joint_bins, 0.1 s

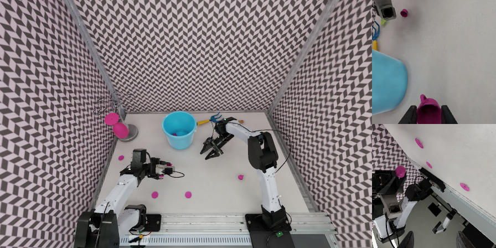R joints 22 131 105 -85 -63 16, 300 -20 130, -50 76 -41, -37 -62 -69, 44. L joints -3 61 28 -18 42 87, 246 178 116, 40 -70 -59, -82 1 -57, 25. Camera -102 65 887, 64 2 -77, 0 -100 -2

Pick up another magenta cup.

124 128 129 127 135 113 122 135 139 138 111 124 137 51
